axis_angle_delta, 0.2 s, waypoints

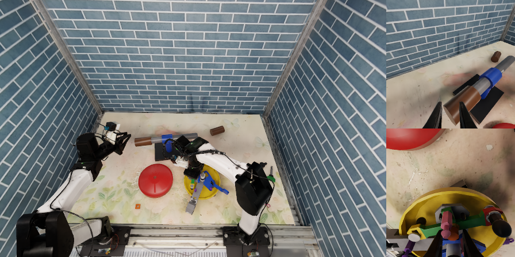R 242 -78 107, 1 0 -100, 91 -41 1, 24. L 379 245 232, 83 -49 -27, -51 -86 1, 20. Camera -108 -59 899, 63 -1 -78, 0 -100 2

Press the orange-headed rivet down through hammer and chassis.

right position: 0.1 0.1 0.3; rotation: 0.67 -0.71 -0.22 0.5; gripper: 2.3
left position: 0.0 0.0 0.0; rotation: -0.11 0.99 -0.02 0.1; gripper: 2.2
